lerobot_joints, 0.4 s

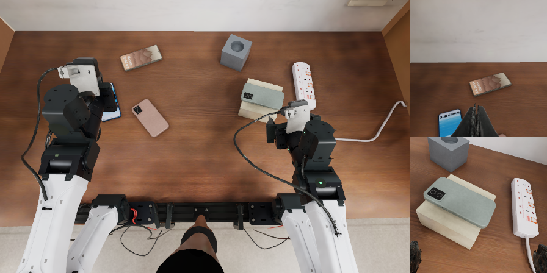R joints 0 32 26 -23 1 -13, 261 -249 192, 87 -1 -49, 10 -97 20, 91. L joints -1 48 43 -12 -6 3, 323 260 303, 95 8 -29, 6 -99 -8, 0. Camera -17 -2 806, 34 -1 -94, 0 -100 1
{"right_j1.pos": -0.4, "right_j2.pos": 32.1, "right_j3.pos": 25.6, "right_j4.pos": -23.2, "right_j5.pos": 1.0, "right_j6.pos": -12.5, "right_grip.pos": 100, "left_j1.pos": -1.4, "left_j2.pos": 47.9, "left_j3.pos": 42.9, "left_j4.pos": -12.2, "left_j5.pos": -6.1, "left_j6.pos": 3.0, "left_grip.pos": 0}

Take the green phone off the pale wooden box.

{"right_j1.pos": 0.6, "right_j2.pos": 42.5, "right_j3.pos": 37.2, "right_j4.pos": -29.6, "right_j5.pos": 0.9, "right_j6.pos": -20.7, "right_grip.pos": 100, "left_j1.pos": -1.9, "left_j2.pos": 63.8, "left_j3.pos": 59.6, "left_j4.pos": -15.3, "left_j5.pos": -5.2, "left_j6.pos": 2.2, "left_grip.pos": 0}
